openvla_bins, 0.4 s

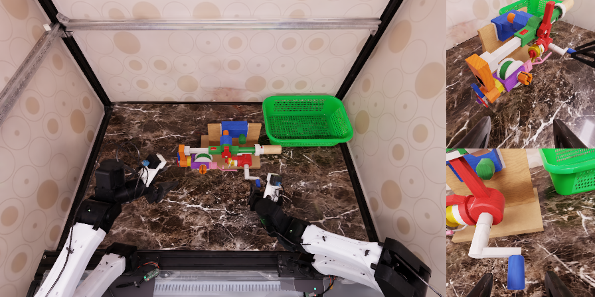R 134 142 858, -14 -55 82, 96 13 25, 50. L -175 90 753, 70 -23 67, 62 66 -42, 60. Camera 912, 0 -53 -85

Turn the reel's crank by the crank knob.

127 124 130 129 129 130 142 128 128 128 128 128 128 170
